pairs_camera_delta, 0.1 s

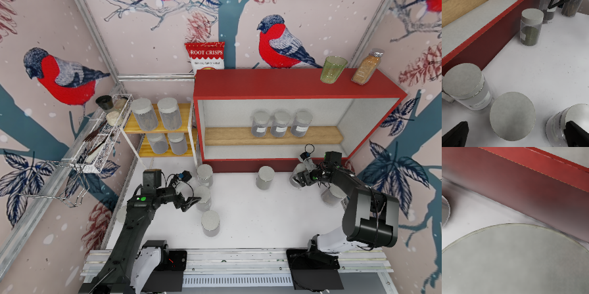R 405 141 911, -27 12 96, 90 -33 29, 80. L -115 179 752, 74 0 67, 51 65 -56, 92. Camera 883, 0 -65 -76

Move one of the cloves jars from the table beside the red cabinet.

R: position x=-14 y=-9 z=+16 rotation rx=+1.1 ry=-5.2 rz=-3.9 grip=-6 | L: position x=+0 y=+0 z=+0
